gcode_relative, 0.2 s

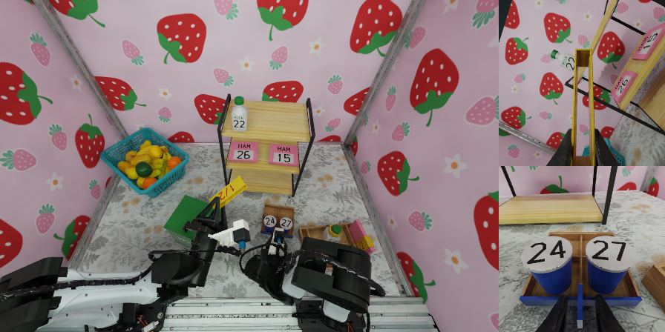R 235 -161 28, 95 -17 -27, -18 -98 0, 26. L 227 23 297, 95 -25 18, 6 -43 -90, 17. Camera -52 -59 791, 63 0 -77, -1 -100 0

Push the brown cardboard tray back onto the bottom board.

T1 G91 G1 X0.0 Y0.0 Z0.0 A0.0 B0.0 C0.0 S25.7
T2 G91 G1 X0.0 Y0.0 Z0.0 A0.0 B0.0 C0.0 S0.0
